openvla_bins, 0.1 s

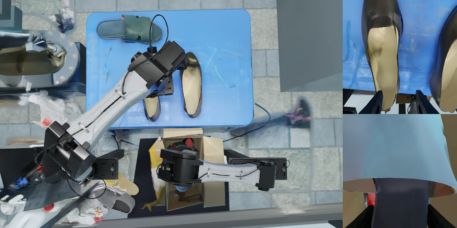R 48 229 1152, -15 28 95, -98 4 -17, 72. L -45 -83 759, 1 6 100, 99 -12 0, 48. Camera 858, -1 -5 -100

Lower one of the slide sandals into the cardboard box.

128 128 128 128 128 128 228 126 131 142 126 128 128 135
